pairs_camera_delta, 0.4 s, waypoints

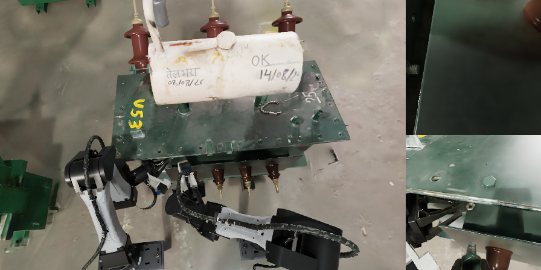R -69 139 785, -33 -50 80, 94 -23 24, 15. L -146 99 913, 79 -45 41, -6 61 79, 24. Camera 803, -1 -38 -92

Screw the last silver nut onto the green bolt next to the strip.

R: position x=+0 y=+0 z=+0 rotation rx=+0.0 ry=+0.1 rz=+0.1 grip=-15 | L: position x=+2 y=-2 z=+2 rotation rx=-0.3 ry=-0.3 rz=+0.0 grip=+1
